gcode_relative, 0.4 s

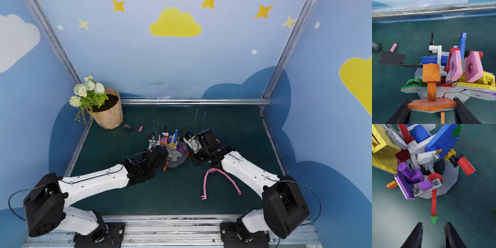R 306 -91 140, 45 43 -78, 69 -73 0, 26. L 310 73 168, 83 -6 -55, -8 -100 0, 53. Camera -122 -54 889, 63 0 -77, 0 -100 0

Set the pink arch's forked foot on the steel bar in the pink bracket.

T1 G91 G1 X-38.2 Y-73.4 Z-8.1 A-14.4 B12.3 C-9.2 S33.0
T2 G91 G1 X3.8 Y-0.7 Z1.2 A-0.4 B-0.1 C0.1 S11.9
